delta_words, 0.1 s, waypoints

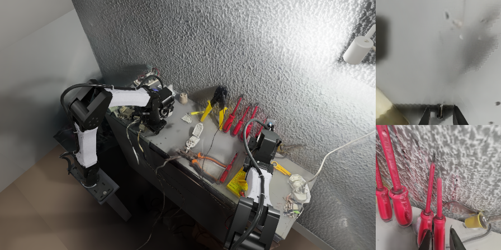R 296 861 488, 33 54 78, 93 -6 -35, 18. L -149 973 591, -1 100 -2, 76 0 -65, 21. Camera 986, 0 84 54, 100 0 0

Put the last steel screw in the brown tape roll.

R down 3 near 1 tipnear 1 close 1 L left 4 down 6 cw 1 close 21
